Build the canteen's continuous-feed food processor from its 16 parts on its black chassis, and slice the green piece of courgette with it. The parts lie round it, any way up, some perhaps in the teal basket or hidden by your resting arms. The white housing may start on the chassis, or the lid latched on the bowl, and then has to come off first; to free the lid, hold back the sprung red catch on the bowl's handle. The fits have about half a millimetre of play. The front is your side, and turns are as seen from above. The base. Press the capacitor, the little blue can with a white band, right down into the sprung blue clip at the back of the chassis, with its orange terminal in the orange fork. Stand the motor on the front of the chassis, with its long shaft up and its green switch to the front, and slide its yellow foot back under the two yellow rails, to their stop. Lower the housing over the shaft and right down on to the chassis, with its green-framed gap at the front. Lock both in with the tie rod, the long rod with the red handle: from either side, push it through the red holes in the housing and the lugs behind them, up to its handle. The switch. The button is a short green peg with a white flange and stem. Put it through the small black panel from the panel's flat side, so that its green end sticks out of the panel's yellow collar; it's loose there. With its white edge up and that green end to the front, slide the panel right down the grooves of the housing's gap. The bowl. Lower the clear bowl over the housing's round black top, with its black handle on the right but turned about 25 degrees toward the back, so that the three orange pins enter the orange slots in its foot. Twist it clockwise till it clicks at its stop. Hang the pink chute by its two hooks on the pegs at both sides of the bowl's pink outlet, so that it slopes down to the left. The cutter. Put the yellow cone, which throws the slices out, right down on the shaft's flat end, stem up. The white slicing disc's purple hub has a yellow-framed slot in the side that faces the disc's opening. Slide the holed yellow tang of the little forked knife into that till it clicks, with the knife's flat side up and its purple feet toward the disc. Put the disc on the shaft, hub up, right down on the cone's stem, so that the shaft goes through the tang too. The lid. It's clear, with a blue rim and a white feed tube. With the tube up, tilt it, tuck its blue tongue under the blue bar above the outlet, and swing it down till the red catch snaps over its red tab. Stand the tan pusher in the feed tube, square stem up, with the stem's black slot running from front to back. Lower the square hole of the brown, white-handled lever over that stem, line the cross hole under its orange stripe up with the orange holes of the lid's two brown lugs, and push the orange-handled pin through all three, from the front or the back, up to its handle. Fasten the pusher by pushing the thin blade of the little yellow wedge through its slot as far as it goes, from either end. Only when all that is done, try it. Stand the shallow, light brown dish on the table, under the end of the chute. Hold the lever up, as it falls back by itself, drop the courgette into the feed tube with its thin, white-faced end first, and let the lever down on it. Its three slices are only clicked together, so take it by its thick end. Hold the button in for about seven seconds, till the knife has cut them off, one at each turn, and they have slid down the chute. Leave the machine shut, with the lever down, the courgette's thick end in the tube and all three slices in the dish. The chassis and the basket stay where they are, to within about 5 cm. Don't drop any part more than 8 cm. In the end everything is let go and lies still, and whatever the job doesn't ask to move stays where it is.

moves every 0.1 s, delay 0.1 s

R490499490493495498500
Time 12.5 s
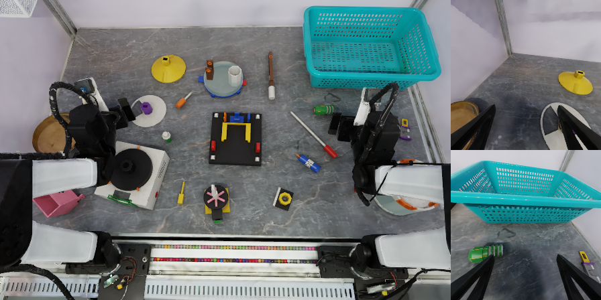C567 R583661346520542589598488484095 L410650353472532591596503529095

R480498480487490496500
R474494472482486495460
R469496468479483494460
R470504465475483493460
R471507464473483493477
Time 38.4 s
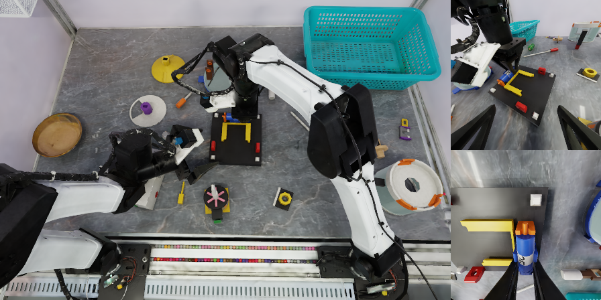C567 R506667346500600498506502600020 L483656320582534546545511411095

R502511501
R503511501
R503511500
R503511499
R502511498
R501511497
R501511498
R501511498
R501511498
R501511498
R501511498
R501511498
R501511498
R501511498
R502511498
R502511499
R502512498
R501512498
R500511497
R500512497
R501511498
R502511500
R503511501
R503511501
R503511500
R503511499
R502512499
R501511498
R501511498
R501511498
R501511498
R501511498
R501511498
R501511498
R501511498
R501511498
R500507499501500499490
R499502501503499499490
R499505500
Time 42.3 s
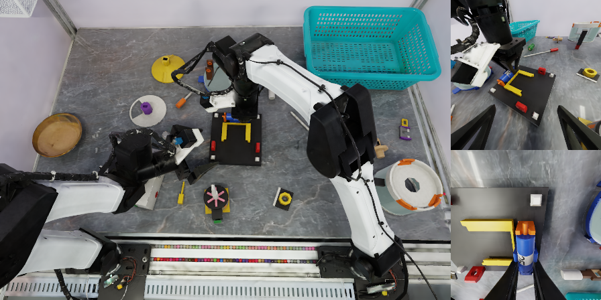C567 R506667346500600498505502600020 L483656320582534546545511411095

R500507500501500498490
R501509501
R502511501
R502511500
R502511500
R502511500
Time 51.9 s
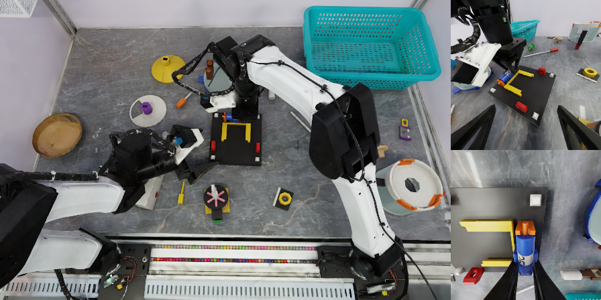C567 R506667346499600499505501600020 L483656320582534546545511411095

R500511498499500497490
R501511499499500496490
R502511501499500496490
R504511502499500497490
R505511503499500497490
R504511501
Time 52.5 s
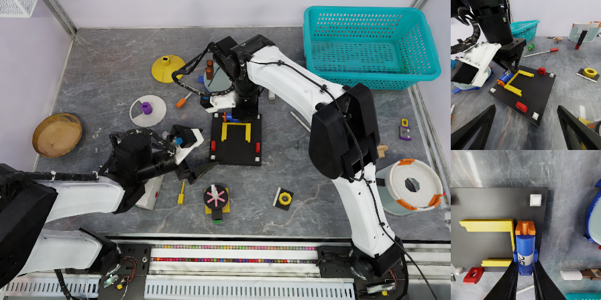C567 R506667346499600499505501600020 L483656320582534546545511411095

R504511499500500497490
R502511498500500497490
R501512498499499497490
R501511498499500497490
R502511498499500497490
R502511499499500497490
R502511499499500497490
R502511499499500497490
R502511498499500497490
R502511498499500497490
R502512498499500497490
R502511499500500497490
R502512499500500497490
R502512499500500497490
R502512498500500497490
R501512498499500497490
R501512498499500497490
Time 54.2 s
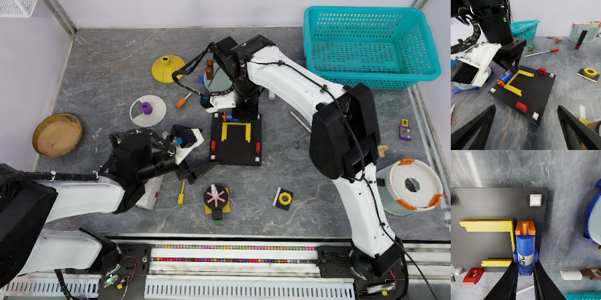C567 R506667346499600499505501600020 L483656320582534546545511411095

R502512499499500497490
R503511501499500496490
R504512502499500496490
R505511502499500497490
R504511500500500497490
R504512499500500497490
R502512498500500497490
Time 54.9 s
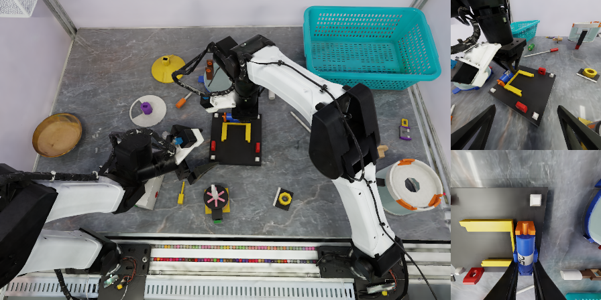C567 R506667346499600499505501600020 L483656320582534546545511411095

R501511498499499497490
R501512498499500497490
R502511498499500496490
R502511498499500496490
R503511499499500496490
R503511499499500497490
R503511499499500497490
R502511499499500497490
R502512498499500496490
R502507499500500497490
R501502500
R502504500
R501506501
R501508502
R501510501
R502513500
R503515499499500497490
R503515499499500496490
R502515499499500496490
R502514499499499496490
R503515499499500497490
R503514499499500497490
R502515499499500497490
R502514499499499496490
R502515499499499496490
R503513498499500496490
R503511498499500496490
R503511498499500497490
R503512498499500497490
R503512498499500497490
R503512498499500496490
R503511498499500496490
R503512498499500496490
R503512498499500497490
R503511498499500497490
R503511498499500497490
R502512499499500496490
R502512498499500496490
R502511497499499497490
R502511497499500497490
R501512497499500496490
R502512499499500496490
R503511500499500496490
R504512501499500496490
R506511502499500497490
R505511501499500497490
R504512498499500497490
R503512498499499496490
R502512497499499496490
R502512497499499496490
R502511498499500496490
R503512498499500497490
R503511498499500497490
R503512498499500496490
R503512498499500496490
R503512498499500496490
R504511499499500497490
R503511498499500497490
R502511498499499497490
R501511497499499497490
R502511497499499497490
R502511497499500497490
R502511497499500496490
R502511499499500496490
R503511500499500496490
R504511501499500497490
R506511502499500497490
R505511500499500497490
R504511498499500497490
R503511498499499496490
R502511497499499496490
R502512497499499496490
R503511498499500496490
R503511498499500496490
R503511498499500497490
R503511498499500497490
R503511498499500497490
R503511498499500497490
R503511498499500496490
R503510498499500496514
R503508498499500496508
R503498498499500497507
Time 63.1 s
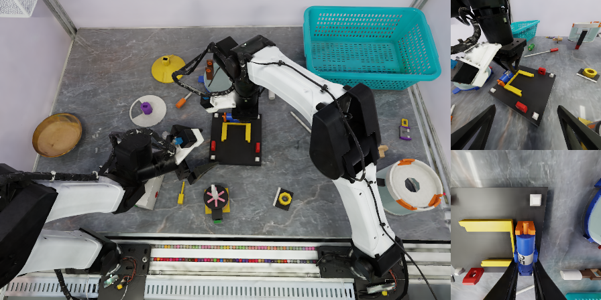C567 R507667347499600500505500600025 L483656320582534546545512411095

R501485496
R501475496
R501465496
R501468497
R501477496
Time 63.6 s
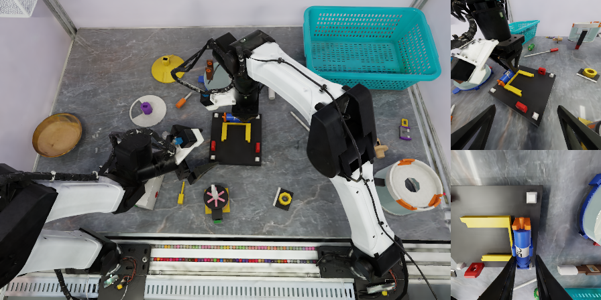C567 R507664348501600499505501600028 L483656320582534546545512411095

R502487495
R502489496
R500489498
R499489499
R499489500
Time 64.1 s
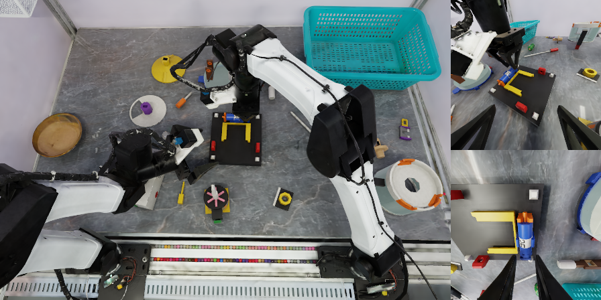C567 R507662347502600498505502600028 L483656320582534546545512411095

R498492500
R499494499
R498495499
R498495500
R498495500
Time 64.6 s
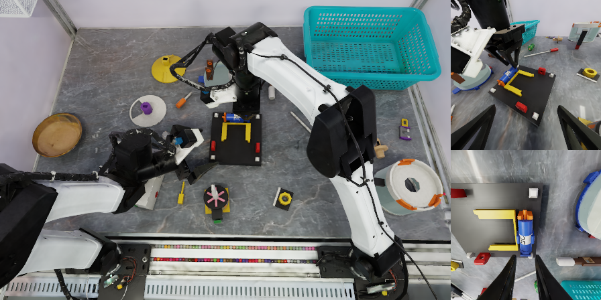C567 R508660347502600498505502600028 L483656320582534546545512411095

R498496501
R499496501
R499496501
R499496501
R499496501
R499496501
R500497500
R500498500
R500498500
hold
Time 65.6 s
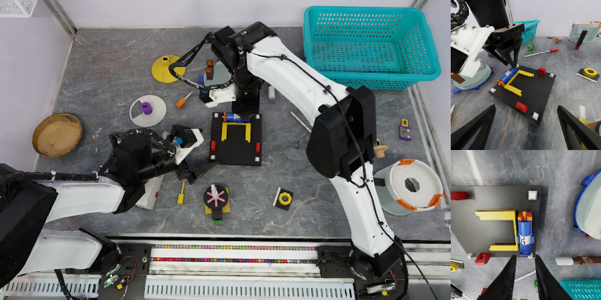C567 R507660347502600499505501600028 L483656320582534546545512411095

hold
hold
hold
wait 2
R505490485503505503500 L484486500497492501500
R510478471506511507500 L468472499494484501500
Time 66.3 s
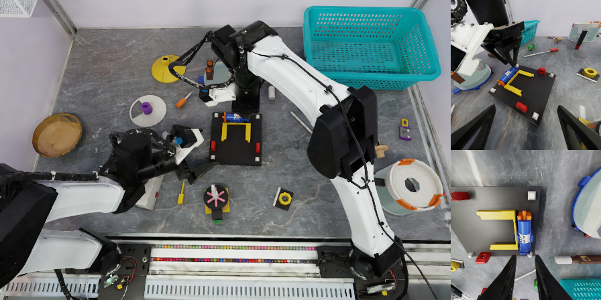C567 R507659346502600499506500600028 L482655319582535546545511411095

R510470463509514510517 L459466497492480502500
R501465472513515513517 L455478495487478503500
R496475479512515513509 L459500492480480505500
R495488478509515511500 L460503492478480505500
R496494474507515509500 L460496492480479504500
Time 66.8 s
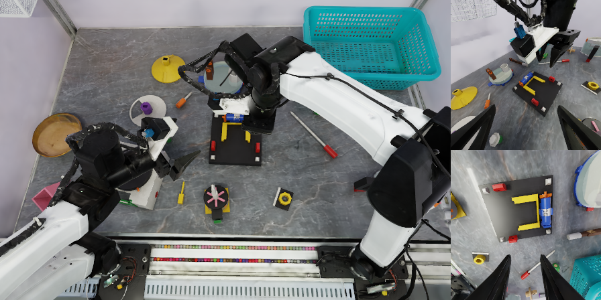C567 R513646330493599510520491598044 L470638319571533562562511423095

R495493474507515509500 L461491493483480504500
R493489474509516510500 L461490491483480504500
R492489473510517511500 L459491490483479504500
R492492475509517510500 L462492489484480503500
R490494474508518510500 L464491488485480502500
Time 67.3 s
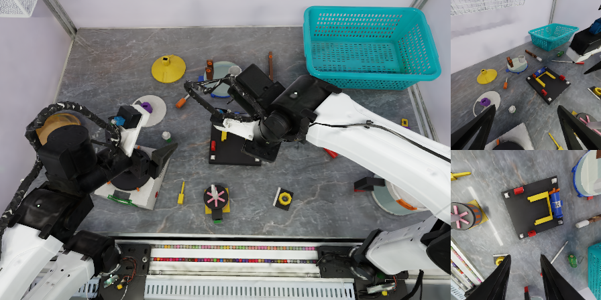C567 R512642314485596521535485592044 L456629317554543572578505438095

R488495474509519511500 L465491487485481502500
R489497477508518510500 L469492488487482502500
R488497476509519511500 L478497491490487502500
R486497477510521511500 L487504493492492501500
R486499479509519510500 L491506495494495501500
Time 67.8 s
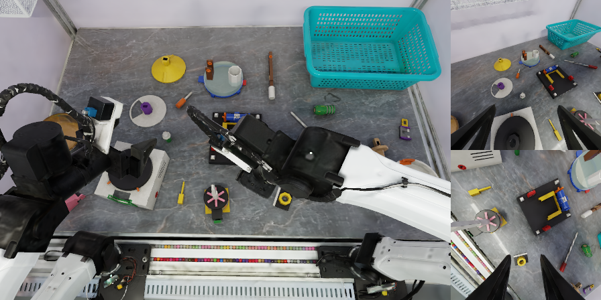C567 R509639298478592533550482584044 L447623314540551576588501453095

R485500479509520511500 L493502497496496500500
R485502479510523512500 L494500499498497500500
R486502482509520511500 L495498500498497500500
R485504481510522512500 L496497500
R484506481511524514500 L498497500
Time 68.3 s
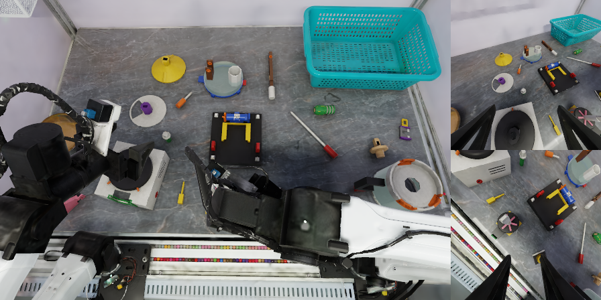C567 R504639283475586545565480574044 L445624313537554575590500456095

R486507486510520511500
R484513485511521511500
R483515486512524512500
R481520484514526513500
R480521482515526514500
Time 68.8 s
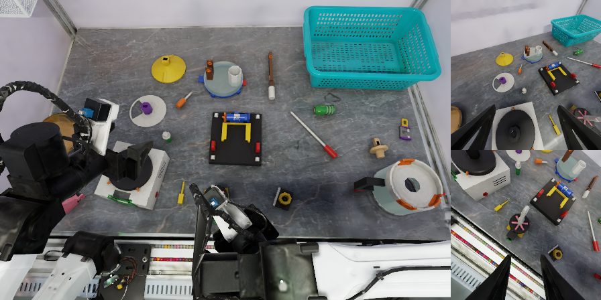C567 R499643272476578558580482558044 L444624313537555575590500457095

R481518490516527517500
R482517495516526518500
R485520502516525518500
R488520507516522516500
R491518509515518513500
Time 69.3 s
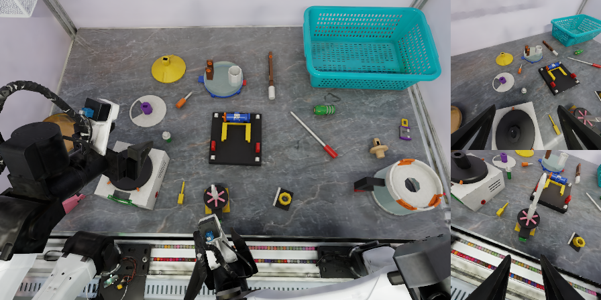C567 R492653265483566574594489531044 L444624313536555575590500457095

R493514511513514510500
R494510511511511508500
R496509511510508506500
R497509511510506504500
R497509512510506502500
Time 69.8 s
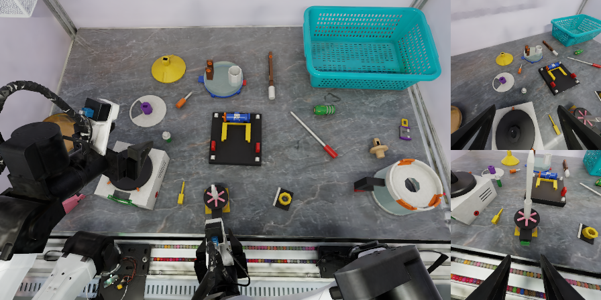C567 R491659266488558581599499515044 L444624313536555575590500457095

R497510512510505501500
R497511512509505500500
R498509511509504500500
R498506510508503499500
R498504510508502498500
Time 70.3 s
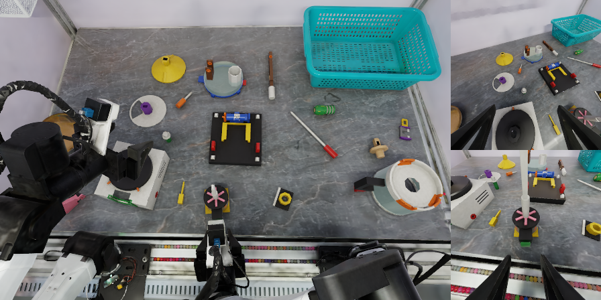C567 R490662266490555583599503510044 L444624313536555575590500457095

R499502510507501498500
R500503510507501497500
R500503510507501496500
R500503510507501496500
R500503508506501496500
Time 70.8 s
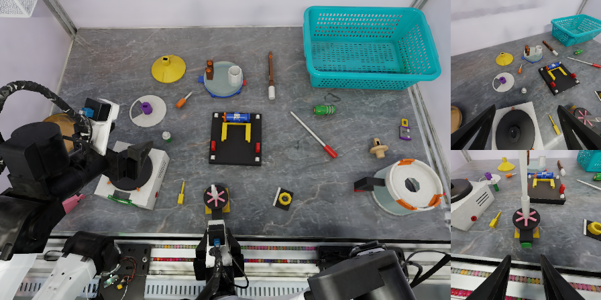C567 R489662267490553584600504509044 L444624313536555575590500457095

R501501505504500497500
R500499502
hold
hold
hold
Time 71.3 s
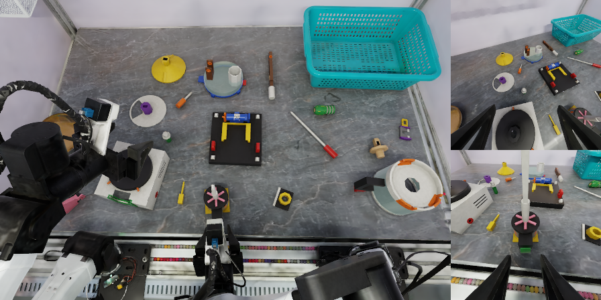C567 R490663269492549587600500509044 L444624313536555575590500457095

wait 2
R499504508501500500500
R498506515
R498507517502500501500
R499509515
R498508511
R497507509
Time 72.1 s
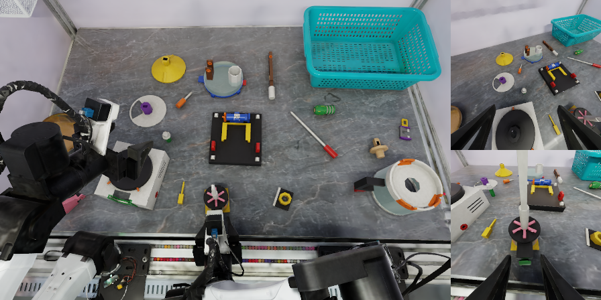C567 R489664274494548588600500507044 L444624313536555575590500457095

R498505507
R499505506
R499505506
R499505507
R499505508
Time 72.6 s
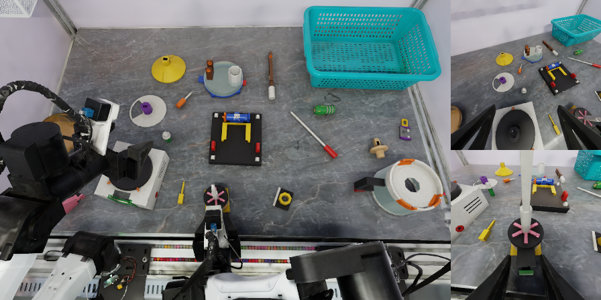C567 R489666277493548588600500508044 L444624313536555575590500457095

R499503506
R500502503
hold
hold
hold
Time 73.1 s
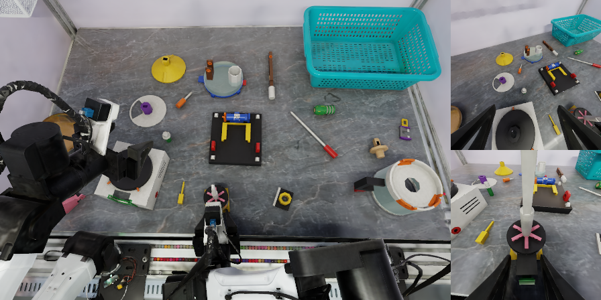C567 R488667279493548588600500508044 L444624313536555575590500457095

hold
hold
R499498500500499502460
R498497500500499502460
R499496500499500502475
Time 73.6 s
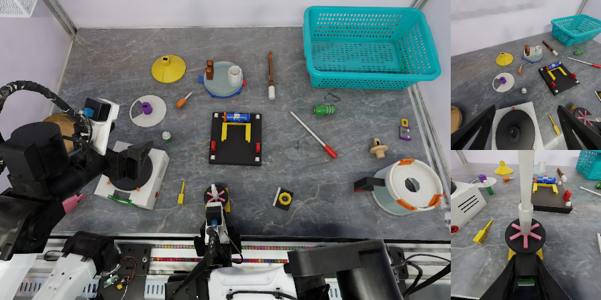C567 R489668279492547588600500509026 L444624313536555575590500457095

R499496499499500501475
R499496499499500501475
R499486500
R500476500
R500469500
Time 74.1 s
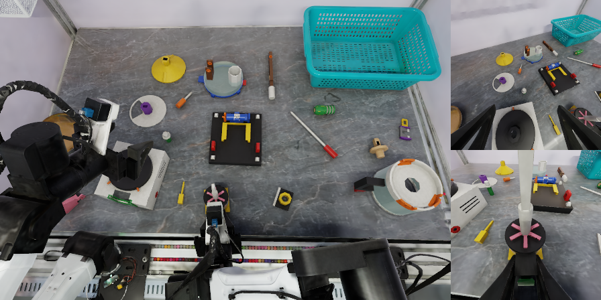C567 R489667279492548587600501509026 L444624313536555575590500457095

R500465500
R498475500
R499485500
R500494500
R500497500
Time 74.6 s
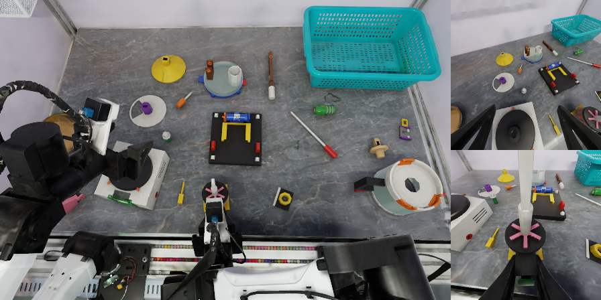C567 R489658279491548587600502509026 L444624313536555575590500457095

R498497500
R498497500
R497497500
R498498500
hold
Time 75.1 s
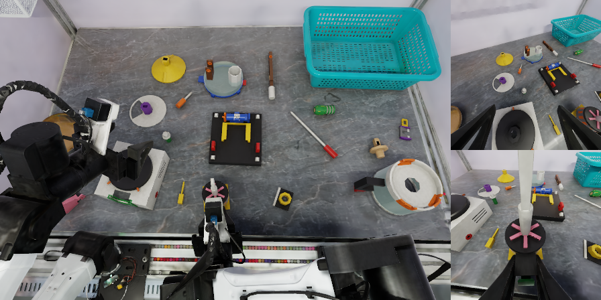C567 R489657279492548587600501509026 L444624313536555575590500457095

hold
hold
R503490510501502500490
R506479520502504500490
R508473525502505500490
R511476532502504501490
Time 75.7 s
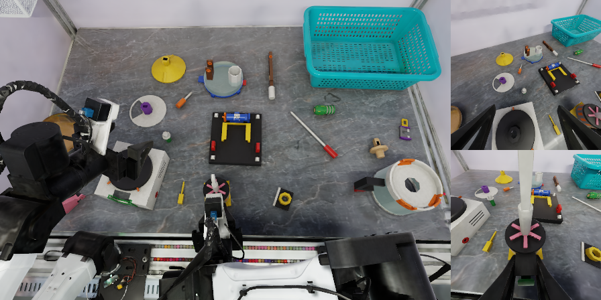C567 R490656282495548587600499506026 L444624313536555575590500457095

R512483537502503501490
R514493541503502501490
R510499530503501500490
R507505528503500501490
R503507528503500502490
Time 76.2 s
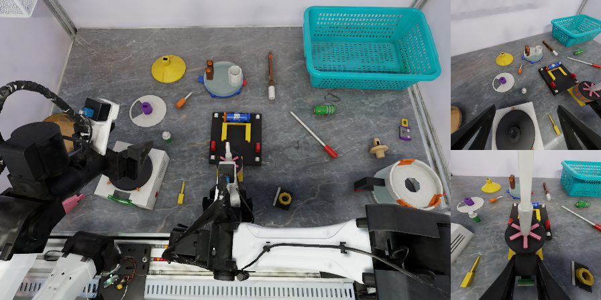C567 R497652296502548587600498499026 L444624313536555575590500457095

R504508528503500503490
R504506528503501504490
R499502518502500505490
R496502512502500506490
R495504509502500506490
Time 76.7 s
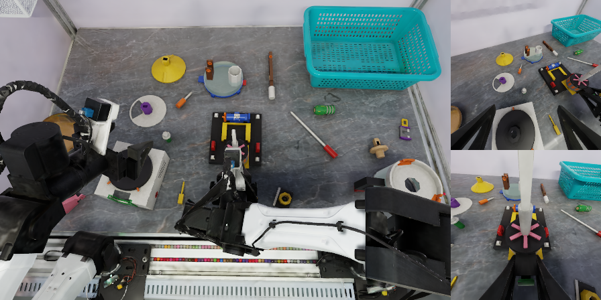C567 R500656305505547588600495497026 L444624313536555575590500457095

R498507508502501506490
R500510508501501504490
R500511507501501504490
R499512507501501503490
R499514506
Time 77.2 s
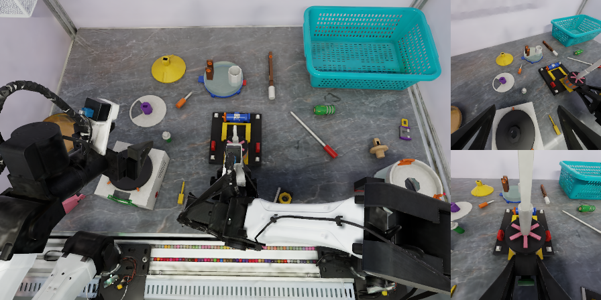C567 R500656308505546589600498496026 L444624313536555575590500457095

R500515506
R500514504
R499511503
R498509501
R498509501
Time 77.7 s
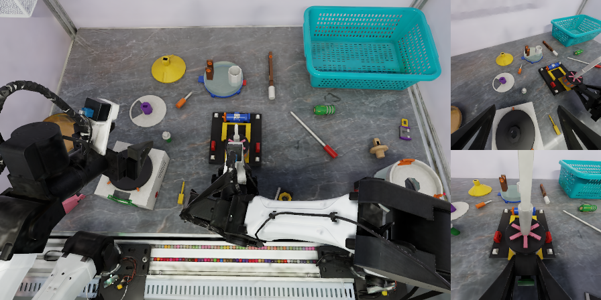C567 R501658310505546589600498495026 L444624313536555575590500457095

R498509501
R499509501
R499508500
R499505500
R498501500
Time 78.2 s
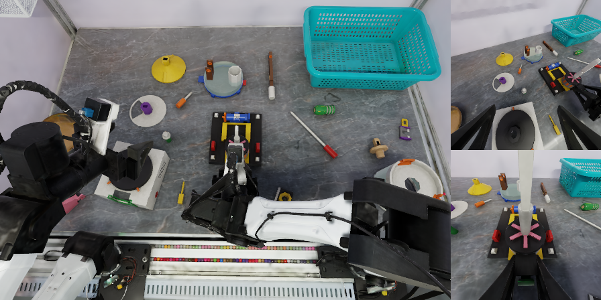C567 R501660310505545589600498495026 L444624313536555575590500457095

hold
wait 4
R500502500
R499504500499501500490
R499506501
R498508501
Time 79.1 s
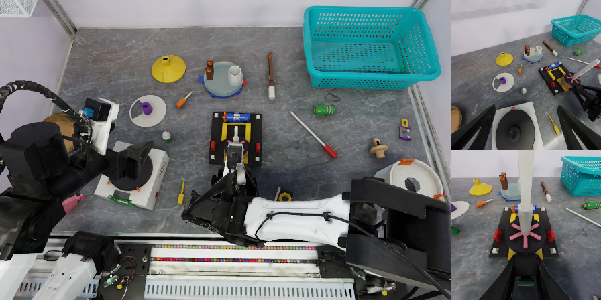C567 R500661310504546589600499496026 L444624313536555575590500457095

R497507501
R496505501499501502490
R496503501499501503490
R497503501
R497502501
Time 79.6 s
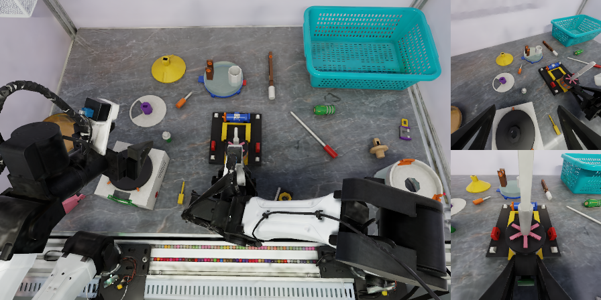C567 R500663310505546589600499495026 L444624313536555575590500457095

R497502500
R497502500
R497502500
R497502500
R497502500
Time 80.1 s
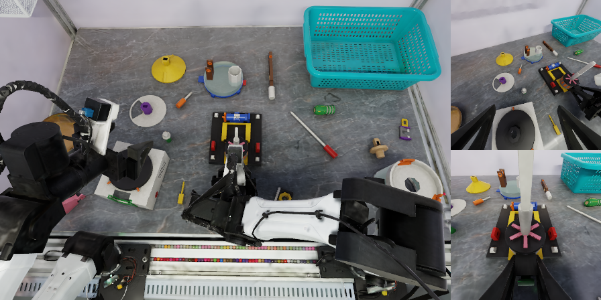C567 R500663310505546589600500495026 L444624313536555575590500457095

R498502500
R499502500
R499502499
R499502499
R499502499
R499502499
R499502499
R499502499
R499502499
R499502499
R499502499
R499502499
R499502499
R499502499
R499502499
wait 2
R499501501
R499501503
R499501505
R500501507
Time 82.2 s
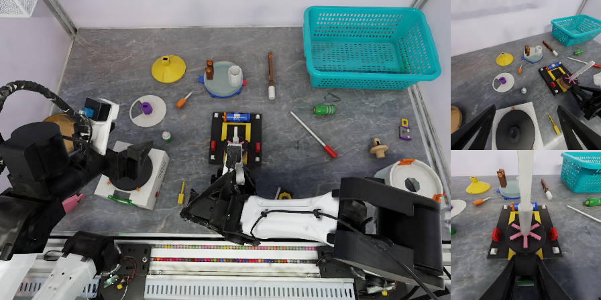C567 R500663311505547588600500494026 L444624313536555575590500457095

R500500508
R501500508
R502501507
R503501508
R502500508
